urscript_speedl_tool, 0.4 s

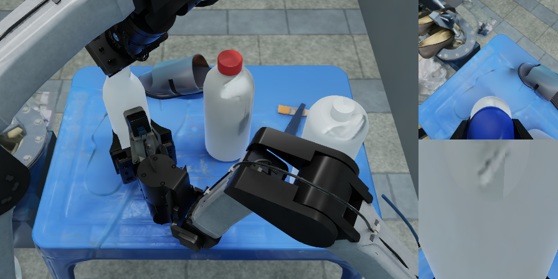R -149 637 478, -41 3 91, 91 1 41, 64. L -152 443 479, -45 76 47, 72 0 69, 41. Camera 722, -1 81 58, 100 1 0

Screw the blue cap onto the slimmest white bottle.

speedl(in_tool([0.003, -0.001, 0.000, 0.01, 0.01, -0.01]), a=5) # right
rq_move(189) # right
speedl(in_tool([-0.002, 0.000, 0.002, 0.00, 0.00, 0.00]), a=5) # left
rq_move(148) # left
